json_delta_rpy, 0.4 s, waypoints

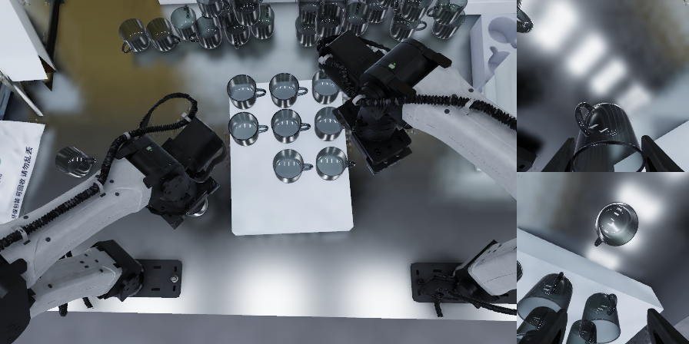R 221 -118 132, -1 -1 -100, -86 -50 1, 74. L 143 191 41, 1 -1 -100, 72 -69 1, 61. Camera -15 8 851, 25 7 -96, 2 -100 -7

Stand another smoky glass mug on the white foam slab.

{"right": {"position": {"x": 18.6, "y": -61.8, "z": -37.6}, "rotation": {"roll": 0.4, "pitch": -0.4, "yaw": -10.8}, "grip": 0.88}, "left": {"position": {"x": -0.4, "y": 0.1, "z": 14.7}, "rotation": {"roll": 0.3, "pitch": 0.5, "yaw": 0.1}, "grip": 0.44}}
